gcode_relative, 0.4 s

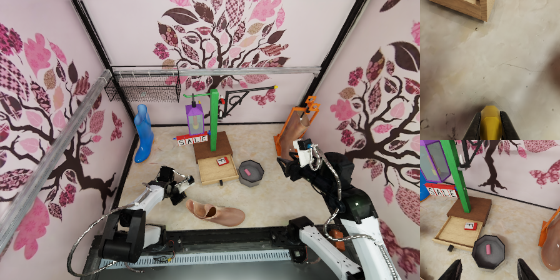R 217 -227 361, 85 35 -39, 38 -93 0, 54. L 212 207 37, 21 -40 -89, -87 -50 2, 21. Camera -137 84 911, 64 -3 -77, -4 -100 0

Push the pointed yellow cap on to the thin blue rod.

T1 G91 G1 X0.0 Y0.0 Z0.0 A0.0 B0.0 C0.0 S54.3
T2 G91 G1 X3.3 Y-0.7 Z4.6 A-0.1 B-1.1 C0.0 S0.0
